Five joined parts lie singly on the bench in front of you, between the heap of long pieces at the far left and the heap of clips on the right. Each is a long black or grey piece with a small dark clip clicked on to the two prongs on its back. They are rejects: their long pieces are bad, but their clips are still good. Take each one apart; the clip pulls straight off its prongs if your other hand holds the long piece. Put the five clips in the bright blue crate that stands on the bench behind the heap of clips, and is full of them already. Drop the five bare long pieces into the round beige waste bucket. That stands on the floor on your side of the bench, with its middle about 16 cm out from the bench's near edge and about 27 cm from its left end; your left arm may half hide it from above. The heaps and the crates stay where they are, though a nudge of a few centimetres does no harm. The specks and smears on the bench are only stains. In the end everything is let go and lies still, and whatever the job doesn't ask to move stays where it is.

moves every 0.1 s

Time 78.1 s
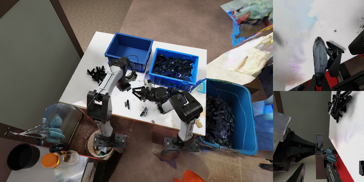C562 R491709364406503534502600497037 L475711365499600498563499423011

R498502503 L499496501
hold
hold
hold
hold
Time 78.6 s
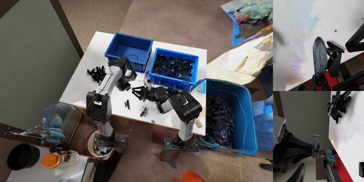C562 R491709364406503534502600497037 L475711365499600499563499423011

R494500502 L500500500500500500490
R487499505
R484499506
R485499507
R490499506
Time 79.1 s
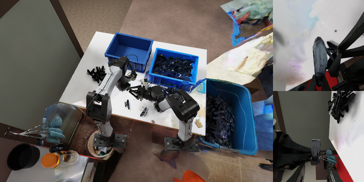C562 R486709366406503533502600497037 L475711365499600499563499423010

R494500505
R498500503501501501463
R500500502500501500463
R501500501500501500486
R501501500500501500488
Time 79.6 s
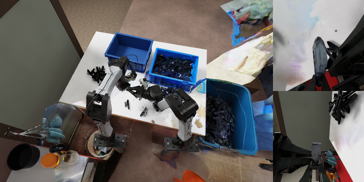C562 R484709367406502534502600498013 L475711365499600499563500423010

R501500500500501500488
R501501500500501500488
R503501498 L500500501
R504501496 L499500501
R509501490 L497500505
R513501484 L494501508
